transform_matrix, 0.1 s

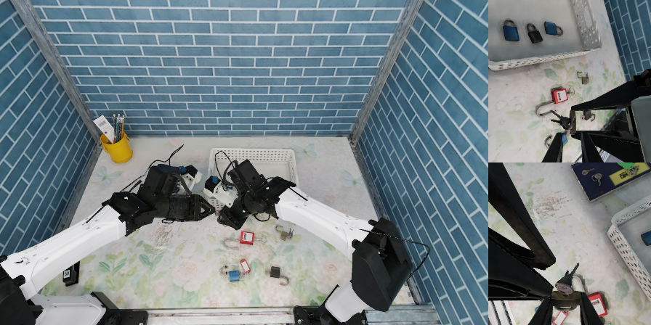R 250 -4 169, 16 56 -81, 86 -49 -17, 29. L 255 36 199, 30 -69 -66, -30 -72 63, 19. Camera -130 -51 868, 64 -2 -77, -1 -100 1
right matrix: 0.487 0.858 0.161 0.250 0.667 -0.485 0.565 -0.004 0.563 -0.168 -0.809 0.169; gripper: 0.029
left matrix: 0.906 -0.297 0.303 0.255 -0.005 -0.722 -0.692 0.036 0.424 0.626 -0.655 0.199; gripper: 0.019

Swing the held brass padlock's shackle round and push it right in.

right matrix: 0.477 0.862 0.173 0.255 0.684 -0.488 0.542 -0.006 0.552 -0.140 -0.822 0.164; gripper: 0.000
left matrix: 0.911 -0.292 0.291 0.253 -0.008 -0.719 -0.695 0.036 0.412 0.631 -0.657 0.196
